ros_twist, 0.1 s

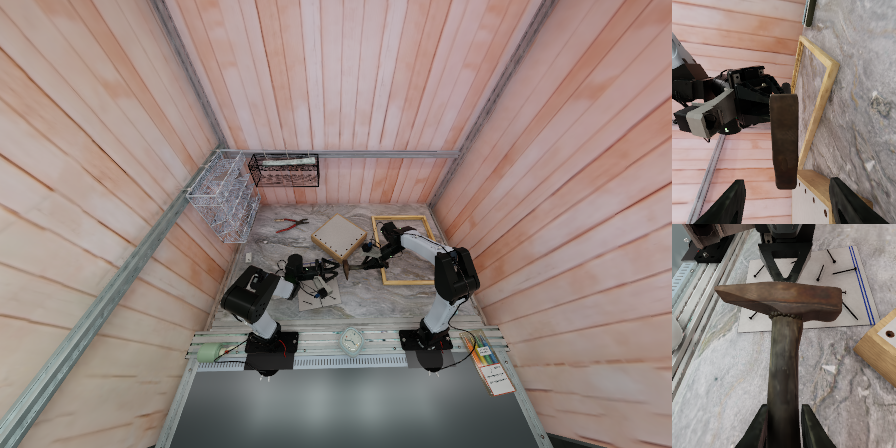R 270 -79 114, -24 75 -62, 97 18 -15, 21. L 247 50 126, 17 -98 -11, -15 8 -98, 56. Camera -114 66 878, 63 -2 -77, -2 -100 1

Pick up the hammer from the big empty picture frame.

right_twist: {linear: {x: 0.000, y: 0.000, z: 0.000}, angular: {x: 0.00, y: 0.00, z: 0.00}}
right_gripper: {position: 0.000}
left_twist: {linear: {x: 0.002, y: -0.003, z: 0.008}, angular: {x: -0.03, y: -0.07, z: -0.04}}
left_gripper: {position: 0.056}
